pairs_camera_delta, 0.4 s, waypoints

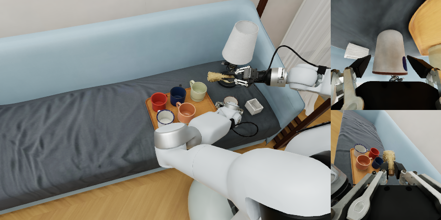R 262 -150 906, -87 -9 49, 11 -99 1, 18. L 354 -22 1117, 32 -18 93, -91 -32 25, 97. Camera 974, 0 -55 -84

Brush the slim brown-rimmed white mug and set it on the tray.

R: position x=+0 y=+0 z=+0 rotation rx=+0.1 ry=+0.0 rz=+0.0 grip=-18 | L: position x=+1 y=+1 z=+13 rotation rx=-0.1 ry=-0.4 rz=+0.2 grip=-49
